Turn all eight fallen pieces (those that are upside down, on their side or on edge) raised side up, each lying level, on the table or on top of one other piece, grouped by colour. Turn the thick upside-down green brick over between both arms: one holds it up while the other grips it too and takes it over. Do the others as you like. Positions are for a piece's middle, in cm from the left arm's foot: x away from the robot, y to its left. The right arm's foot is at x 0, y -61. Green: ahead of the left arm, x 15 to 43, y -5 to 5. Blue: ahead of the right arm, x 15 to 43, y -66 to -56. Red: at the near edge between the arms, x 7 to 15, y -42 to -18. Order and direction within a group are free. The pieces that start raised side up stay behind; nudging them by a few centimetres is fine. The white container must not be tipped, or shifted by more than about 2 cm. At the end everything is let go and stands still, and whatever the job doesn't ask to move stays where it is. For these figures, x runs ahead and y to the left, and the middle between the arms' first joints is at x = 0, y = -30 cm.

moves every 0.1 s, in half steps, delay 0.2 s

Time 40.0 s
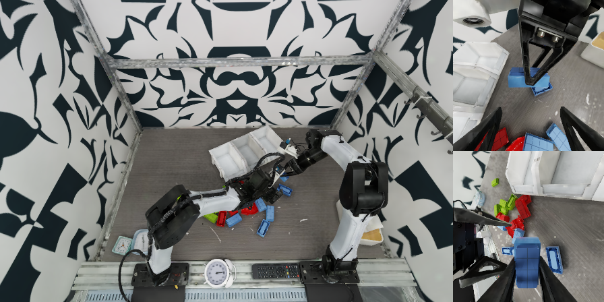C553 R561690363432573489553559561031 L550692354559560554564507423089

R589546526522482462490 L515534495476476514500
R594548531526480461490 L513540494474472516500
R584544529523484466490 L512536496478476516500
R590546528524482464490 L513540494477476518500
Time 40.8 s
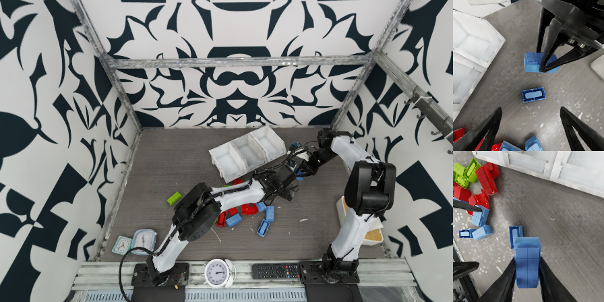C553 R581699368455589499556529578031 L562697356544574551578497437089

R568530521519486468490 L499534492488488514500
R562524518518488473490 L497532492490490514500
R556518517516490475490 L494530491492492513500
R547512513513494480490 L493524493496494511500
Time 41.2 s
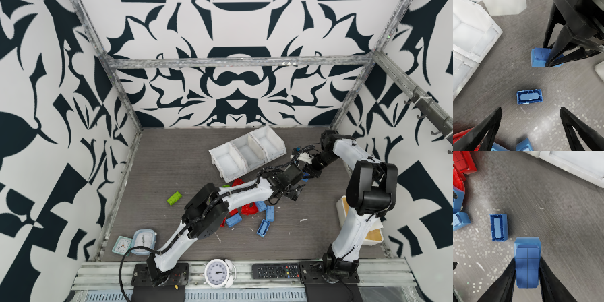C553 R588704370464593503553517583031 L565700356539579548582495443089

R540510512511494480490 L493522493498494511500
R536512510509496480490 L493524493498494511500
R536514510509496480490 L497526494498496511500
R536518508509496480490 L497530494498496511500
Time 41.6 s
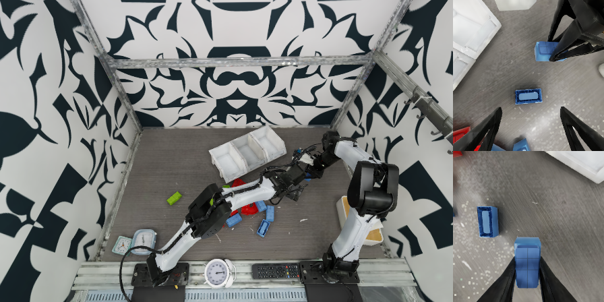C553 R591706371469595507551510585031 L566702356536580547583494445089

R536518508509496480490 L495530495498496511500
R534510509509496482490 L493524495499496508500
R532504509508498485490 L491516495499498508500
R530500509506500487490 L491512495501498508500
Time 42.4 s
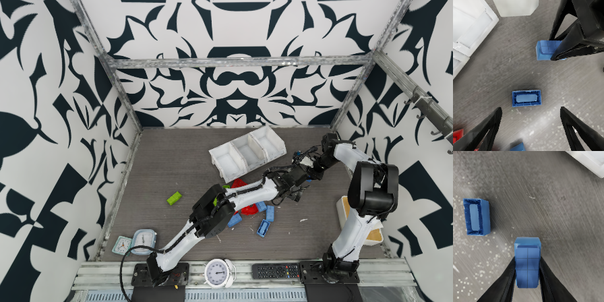C553 R593709372473596510549505587031 L567704356535582546584494447089

R515500504501500494490 L493508497
R507500503 L496504499
hold
hold
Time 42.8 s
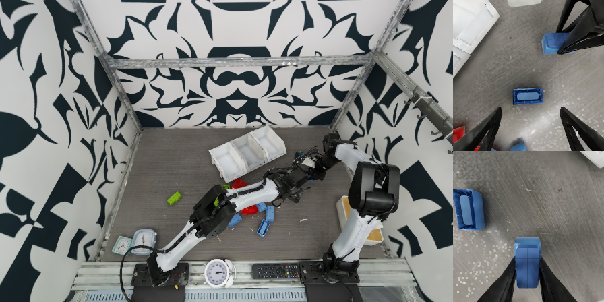C553 R596709372477597510549502587031 L566706355532582547585497447089

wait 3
R500508502 L503512504
R500518500 L503524508502498500500
R502534500 L508542513504496501500
R501550494 L511554518506496501500
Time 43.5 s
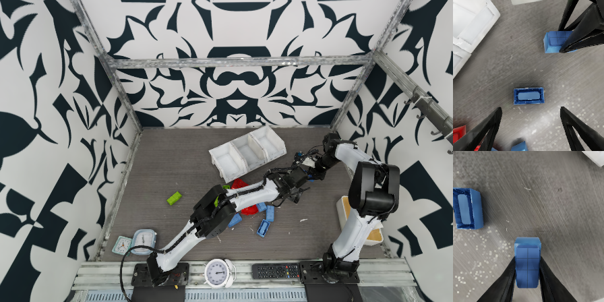C553 R597709372478597511549501587031 L566707355531583547585498447089

R501556492 L513552520506496499500
R499558494 L515542520508496497500
R499552494 L515520520509496494500
R499550492492500501490 L515506520509496492500
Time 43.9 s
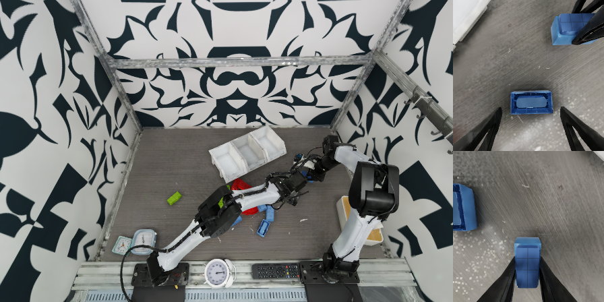C553 R597713372478597513549499587031 L566717356527584547586501448089

R498542490492500501490 L515496516507498493500
R498536490492500501490 L512492512505498493500
R498534488492500501527 L510492509505498493488
R498534486490500502527 L507492507503498495488
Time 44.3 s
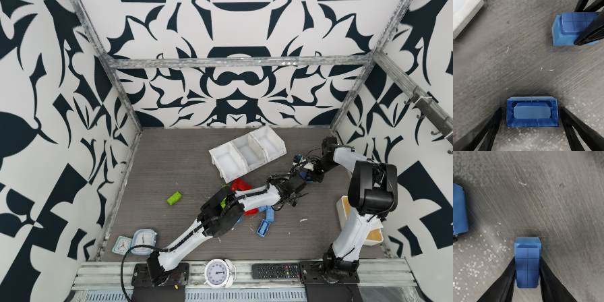C553 R597715373479597514549498587031 L567720358527582550586502449089

R497534484490500502517 L505494505503498495493
R497534484490500502500 L505496505
R497528484490500502500 L505496503
R498516490
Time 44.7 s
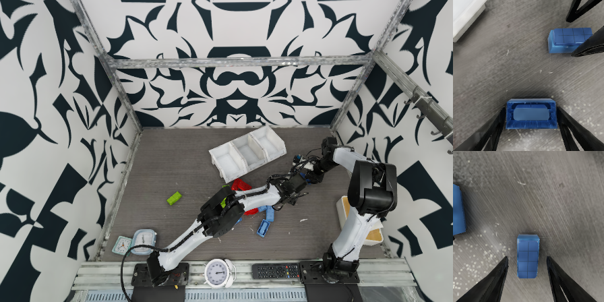C553 R597716373478597514549498587056 L567719359528582551586502449077

R499504496 L500500500500500498477
R500500498 L498502498500500500477
L498502498498500500488
L496504499498500500492
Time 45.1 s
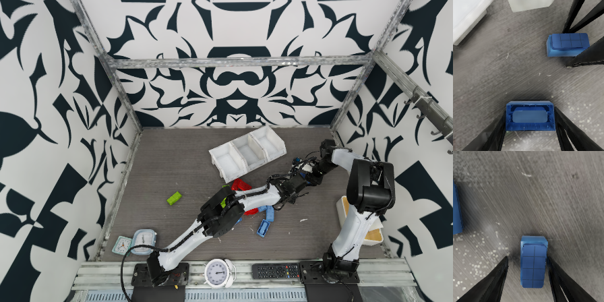C553 R597719372478597511549501587056 L568718359529580552586501450065

L495504497498500500492
L495504497498500500492
L496502499
L495502497
L493494493
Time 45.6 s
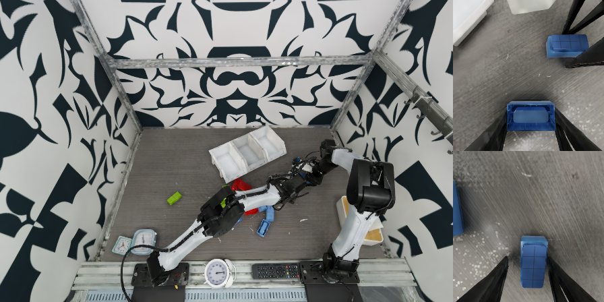C553 R597719372478597511549501587056 L568718359529580552586501450063

L490484491
L488472488493500495490
L488462486488500490490
R500488500 L488452486480500477490
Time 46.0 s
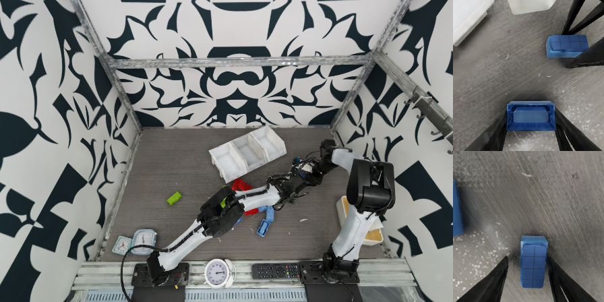C553 R597719372478597511549501587056 L568718359530580552586501450063

R502476500 L494440489474498464490
R497454496503500504500 L497430494468498455490
R493434497505502507500 L502422502469498446490
R486416500510502512500 L511416502470498442490
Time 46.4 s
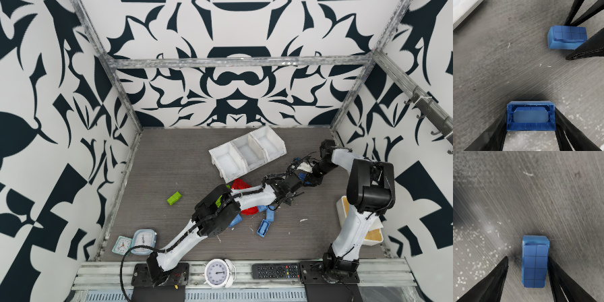C553 R597719371478597509549503587056 L564717355534583544587490451063

R474404502517504519500 L516410501472498440490
R462404502519506529507 L520406501471500438490
R453412496520506537507 L521404503471500438490
R447424487517508542505 L515404504471502438490
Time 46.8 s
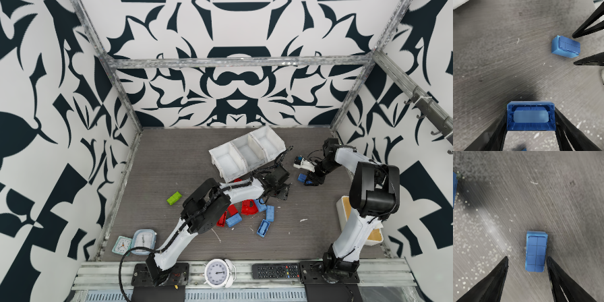C553 R596712369474596511550503587057 L560714356548582532585465460063

R442430481516508546500 L515404506473502438490
R439430486518508548500 L513402504473502438490
R435426488520508547500 L515400506473502436490
R436426492522510547500 L513396506475502435490
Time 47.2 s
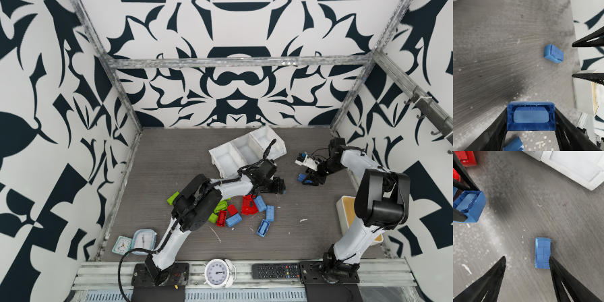C553 R590704366459589518551507586063 L558710356564573522576441472063

R435424497522510549500 L512394508475504435490
R435424497522510549500 L509392507477504435490
R435424499524508549500 L510388509477504435490
R435424497525508551500 L505388507479504435490
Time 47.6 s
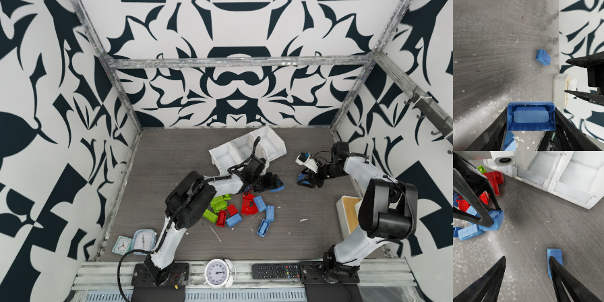C553 R582697362443578525553511584063 L556706357579560514561422488063

R435422499525508551500 L503386508479504435490
R433422499525506551500 L501386508479504435490
R433420499526504546500 L499386508481506436490
R448430505522502537500 L503398506491506447490
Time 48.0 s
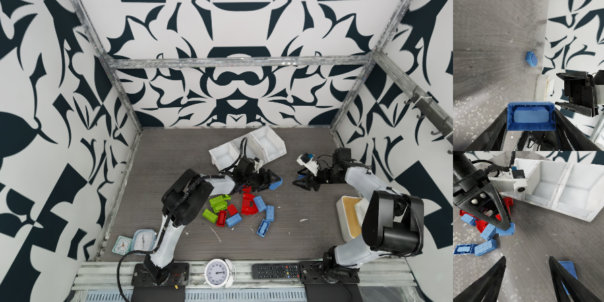C553 R575692359431564534556516581063 L554701359590542510542409506063

R454432506519500531500 L502410502492508455490
R459436507518500525500 L500426500493508461490
R460442501516500522500 L498440500492508463490
R463444498515498520500 L494452503495506468490
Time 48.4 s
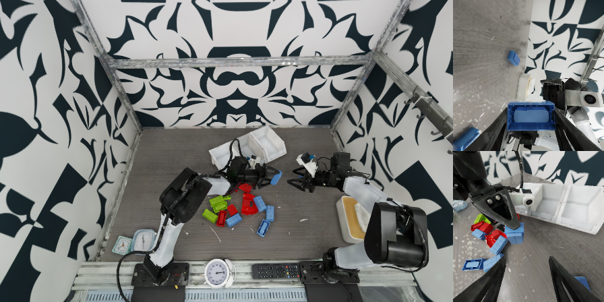C553 R568687358424551540556520581063 L554692360597523509521404516063

R462442500515498518500 L488460504493506471490
R457444497513498516500 L487458504493506473490
R465450496512498514500 L488462502498506478490
R478456500512498510500 L494470501504506485490
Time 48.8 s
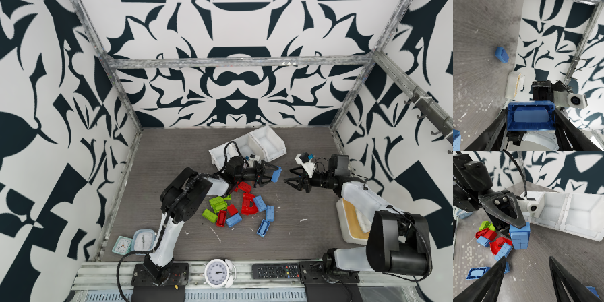C553 R564684357421545542555521581063 L553687361599510509508403523063

R489464506512500508500 L499480496507506491490
R491470506511498506500 L499484496507506493490
R490470504511498506500 L499488496507506493490
R490472502511496504500 L499488496507506495490
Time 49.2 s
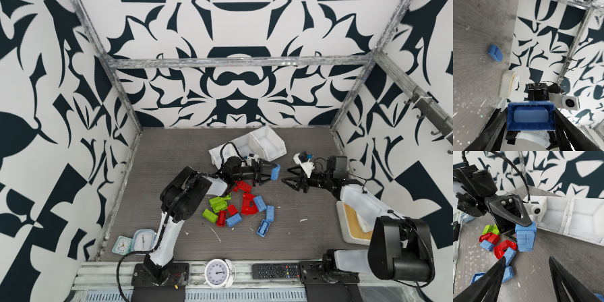C553 R561681357420543543555522580063 L552684362599505509503403526063

R492474499509496505500 L500492498505504495490
R492480499507496503500 L500494500
R496488501
R498494500 L500498502
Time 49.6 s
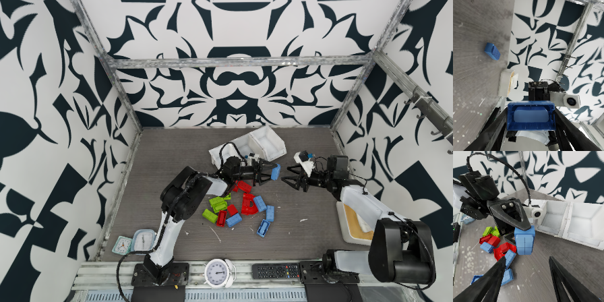C553 R561679357420540544554520581063 L552683361600503507501403524063

R500496502 L501498504
L501498504
hold
L502496502
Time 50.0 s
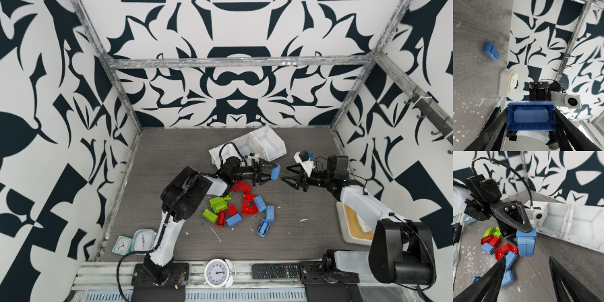C553 R560678357419539543553520582063 L552683361600502507501403523063

L502496502
L502496502
L502496502
L502496502
L502496502
L502496502
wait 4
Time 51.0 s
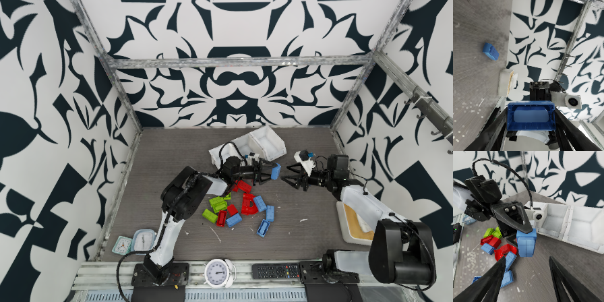C553 R560678357419539543553520582063 L552682361600502507500403523063

R492506503
R483508505
R471514511
R464520518
R469528523498506498500
R476528524498508498500
R485526521498508498500
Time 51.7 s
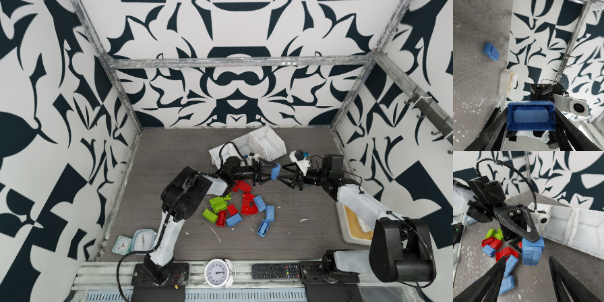C553 R555678358417538541550519584063 L552683361600502507501403523063

R490524516498508498500
R496522511498508498500
R499520506498508498500
R501520504498506498484
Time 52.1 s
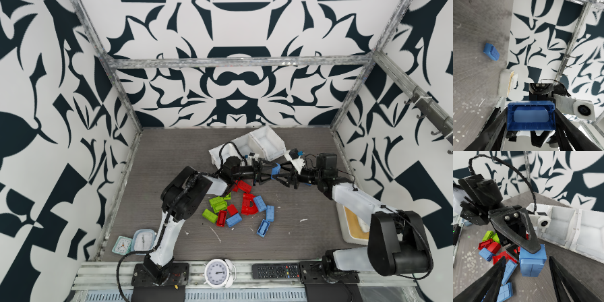C553 R552679360417538542551519584063 L552683362600502507501403523063

R502522502496506499484
R502522500496506499491
R502522500496506499500
R502520500496504499500
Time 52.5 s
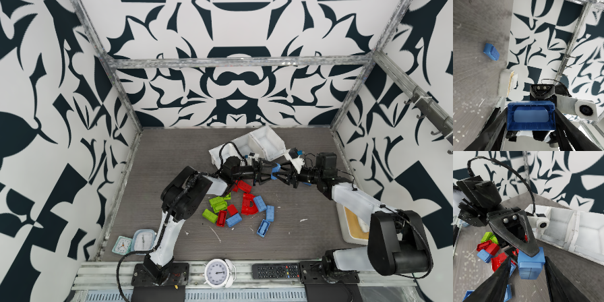C553 R552679361418538543552518584048 L552683362600502507501403523063

R500512502
R500506502498502500474
R500502500500500500474
R500500498500500500486
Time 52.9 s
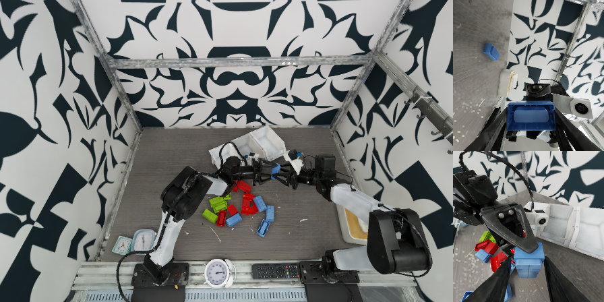C553 R552681361419539544554519582042 L552683362600502507501403523063

R500500498500498500491
R500500498500498500491
R500500498500498500491
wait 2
L500498500502500500527
L500498500502500500527
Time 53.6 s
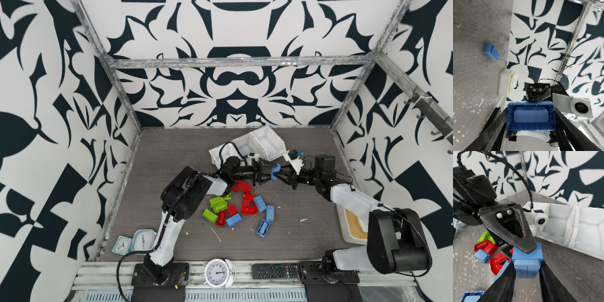C553 R552681361419539544554519582031 L552683361600502507501403523063

L500498500502500500518
hold
hold
hold
